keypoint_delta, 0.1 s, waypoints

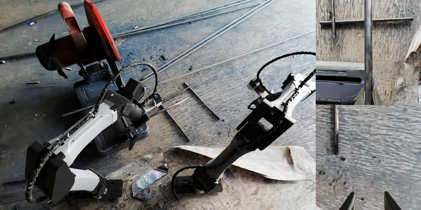R 439 714 429, -26 90 34, 82 2 57, 38. L -53 690 348, 35 91 22, 53 0 -85, 11. Camera 842, 0 86 52, 100 0 0

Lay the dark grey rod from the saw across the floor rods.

R500499501504500502496500497 L549496533497490543507486525
